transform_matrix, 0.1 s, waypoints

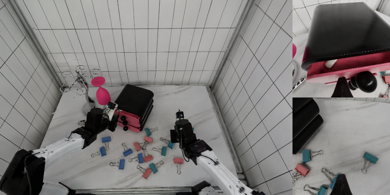R 301 -222 146, 75 6 -66, 9 -100 1, 0. L 381 99 152, 73 -47 -50, -54 -84 1, 0. Camera -115 -57 901, 65 -1 -76, -1 -100 0
right matrix: 0.656 0.089 0.750 0.301 0.063 -0.996 0.064 -0.222 0.752 0.005 -0.659 0.146; gripper: 0.000
left matrix: 0.427 -0.537 0.728 0.381 -0.260 -0.843 -0.470 0.099 0.866 0.011 -0.500 0.152; gripper: 0.000

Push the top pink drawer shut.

right matrix: 0.653 0.091 0.752 0.301 0.064 -0.996 0.065 -0.222 0.754 0.006 -0.656 0.146
left matrix: 0.380 -0.530 0.758 0.410 -0.234 -0.848 -0.476 0.093 0.895 0.003 -0.447 0.166
